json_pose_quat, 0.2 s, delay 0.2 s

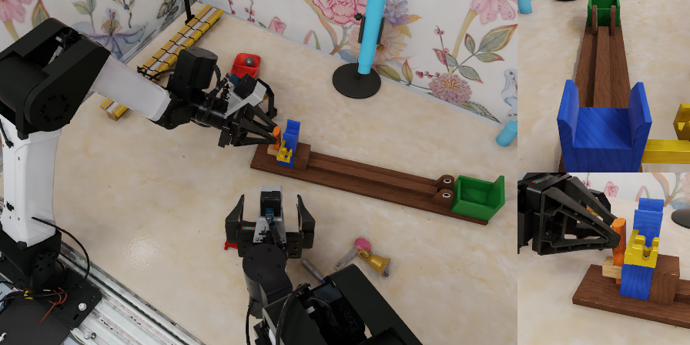R 299 38 83, 85 51 -13, 51 -86 2, 93. L 430 118 81, 27 -93 -24, -96 -29 2, 26. Camera -7 -140 714, 46 30 -83, 54 -84 -1
{"right": {"position": [0.299, 0.038, 0.083], "rotation": [0.169, -0.724, -0.206, -0.636], "gripper": 0.093}, "left": {"position": [0.430, 0.118, 0.081], "rotation": [0.374, 0.635, -0.465, 0.491], "gripper": 0.026}}

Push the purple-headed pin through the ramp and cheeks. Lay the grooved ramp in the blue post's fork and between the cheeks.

{"left": {"position": [0.432, 0.118, 0.081], "rotation": [0.372, 0.636, -0.465, 0.491], "gripper": 0.047}}
